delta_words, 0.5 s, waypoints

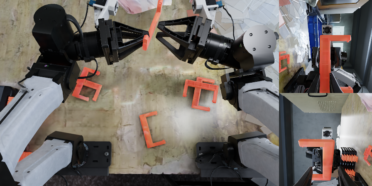R 23 465 261, -94 -8 32, -7 100 4, 47. L -20 467 249, 98 7 17, 8 -100 -2, 18. Camera 708, -6 97 26, 100 6 0

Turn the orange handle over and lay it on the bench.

R left 10 down 3 away 13 tipnear 2 cw 2 close 1 L right 0 close 18
